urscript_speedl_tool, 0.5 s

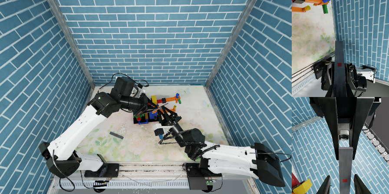R 74 499 332, -56 -36 75, 52 -86 -3, 34. L 36 471 327, 85 50 15, 52 -85 -5, 17. Camera 861, 0 77 64, 100 1 0

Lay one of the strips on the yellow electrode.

speedl(in_tool([-0.001, 0.001, -0.040, 0.00, 0.00, -0.01]), a=5) # right
rq_move(162) # right
speedl(in_tool([0.004, -0.001, -0.001, 0.01, 0.03, -0.02]), a=5) # left
rq_move(255) # left
